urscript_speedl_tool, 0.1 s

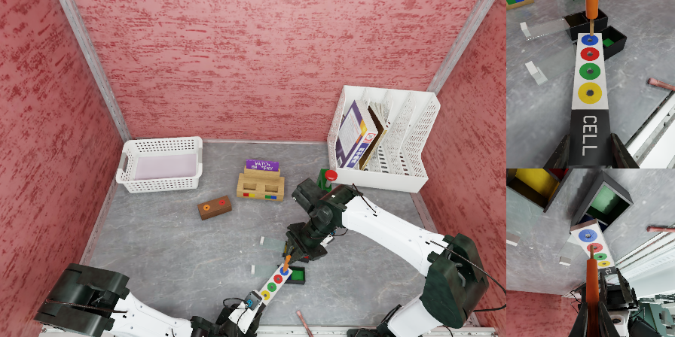R 118 745 307, -45 86 -25, 49 0 -87, 12. L 19 841 198, 53 57 63, 76 1 -65, 38. Camera 884, 2 77 64, 100 -2 0

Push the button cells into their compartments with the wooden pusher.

speedl(in_tool([0.003, -0.003, -0.002, 0.00, 0.00, 0.00]), a=5) # right
rq_move(255) # right
speedl(in_tool([-0.002, -0.004, -0.003, 0.00, 0.00, 0.00]), a=5) # left
rq_move(255) # left
